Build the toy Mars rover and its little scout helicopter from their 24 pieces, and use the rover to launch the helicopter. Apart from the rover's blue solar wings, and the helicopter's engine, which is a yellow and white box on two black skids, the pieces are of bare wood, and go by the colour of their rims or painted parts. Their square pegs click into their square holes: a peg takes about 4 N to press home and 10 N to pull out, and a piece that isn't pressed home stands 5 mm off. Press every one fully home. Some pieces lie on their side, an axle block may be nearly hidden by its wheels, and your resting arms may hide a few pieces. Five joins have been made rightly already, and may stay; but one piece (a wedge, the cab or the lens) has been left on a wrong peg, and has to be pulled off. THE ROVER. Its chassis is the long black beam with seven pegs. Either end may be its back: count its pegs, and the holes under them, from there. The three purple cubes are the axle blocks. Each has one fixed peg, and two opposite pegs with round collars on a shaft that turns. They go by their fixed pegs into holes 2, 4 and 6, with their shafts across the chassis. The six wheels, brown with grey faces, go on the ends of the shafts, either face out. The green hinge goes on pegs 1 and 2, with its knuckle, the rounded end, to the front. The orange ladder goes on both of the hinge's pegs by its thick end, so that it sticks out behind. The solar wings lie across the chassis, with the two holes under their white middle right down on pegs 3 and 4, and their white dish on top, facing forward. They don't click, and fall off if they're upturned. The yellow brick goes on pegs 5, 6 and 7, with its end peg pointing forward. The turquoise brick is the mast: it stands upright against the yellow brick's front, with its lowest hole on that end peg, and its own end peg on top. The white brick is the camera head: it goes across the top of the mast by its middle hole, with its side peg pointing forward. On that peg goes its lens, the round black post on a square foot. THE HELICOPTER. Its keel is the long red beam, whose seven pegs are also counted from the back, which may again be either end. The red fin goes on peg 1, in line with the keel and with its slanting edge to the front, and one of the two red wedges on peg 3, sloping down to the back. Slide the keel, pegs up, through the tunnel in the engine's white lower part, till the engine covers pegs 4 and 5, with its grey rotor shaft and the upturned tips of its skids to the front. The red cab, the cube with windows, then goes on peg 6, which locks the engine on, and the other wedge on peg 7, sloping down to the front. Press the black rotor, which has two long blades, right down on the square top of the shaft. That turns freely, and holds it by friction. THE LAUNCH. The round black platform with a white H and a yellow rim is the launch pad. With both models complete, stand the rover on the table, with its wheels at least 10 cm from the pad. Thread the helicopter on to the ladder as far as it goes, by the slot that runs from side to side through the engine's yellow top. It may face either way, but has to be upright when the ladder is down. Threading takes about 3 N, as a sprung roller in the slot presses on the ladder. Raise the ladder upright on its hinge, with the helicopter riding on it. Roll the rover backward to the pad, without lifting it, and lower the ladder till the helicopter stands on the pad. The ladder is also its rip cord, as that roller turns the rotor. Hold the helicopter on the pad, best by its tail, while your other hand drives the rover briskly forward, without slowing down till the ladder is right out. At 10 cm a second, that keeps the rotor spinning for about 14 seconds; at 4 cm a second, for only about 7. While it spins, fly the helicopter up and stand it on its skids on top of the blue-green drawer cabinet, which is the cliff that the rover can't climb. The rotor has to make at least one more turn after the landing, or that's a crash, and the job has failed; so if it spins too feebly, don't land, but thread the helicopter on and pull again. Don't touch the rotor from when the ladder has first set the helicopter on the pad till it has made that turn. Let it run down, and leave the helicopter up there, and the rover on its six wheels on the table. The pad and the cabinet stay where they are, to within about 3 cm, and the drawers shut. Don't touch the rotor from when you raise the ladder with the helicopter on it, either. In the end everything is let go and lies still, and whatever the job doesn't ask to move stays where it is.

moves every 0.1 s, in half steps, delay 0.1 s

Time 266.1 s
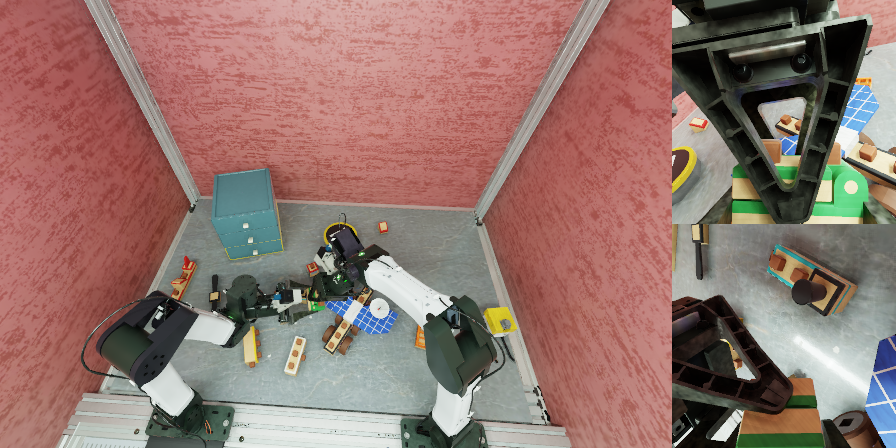C551 R487692341438578495574560531037 L488692341597515521516529406063

R503502501500502500470
R503502501502502499470
R503502501502502499470
hold
hold
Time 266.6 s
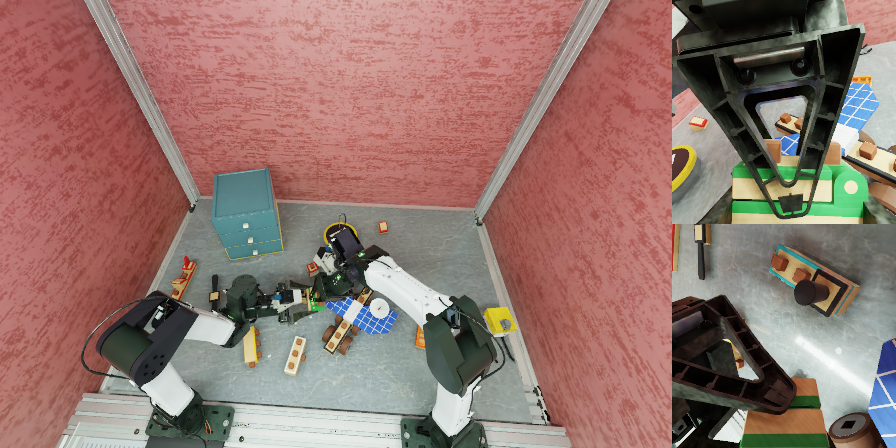C551 R486692341437578495573561531031 L488693341597515521516529406063

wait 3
R502496499 L499496503
L501496502
L501496502
L501496502
L501496502
hold
L501498502499498498515
L499498503500498500515
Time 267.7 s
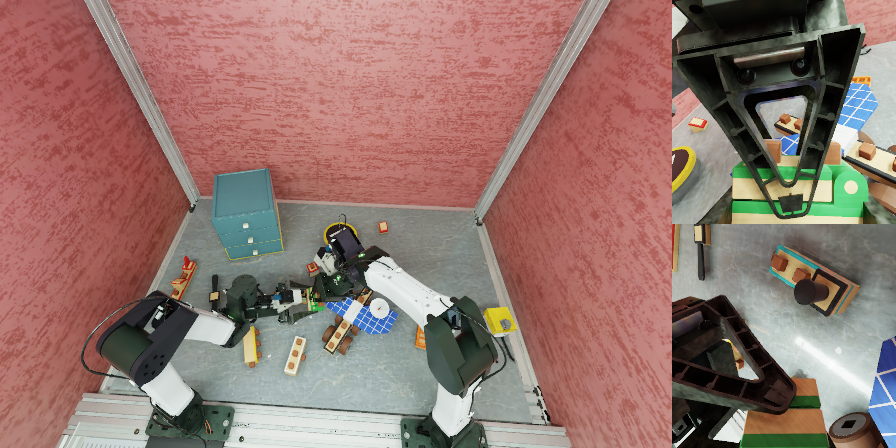C551 R487692341437578496573561531031 L488693341597515521516529406064

L499498503500498500514
R497494497 L499506498
R495492498498496505490 L499510498
R493492498498496505490 L499510498
R493492498498498505490 L499510498
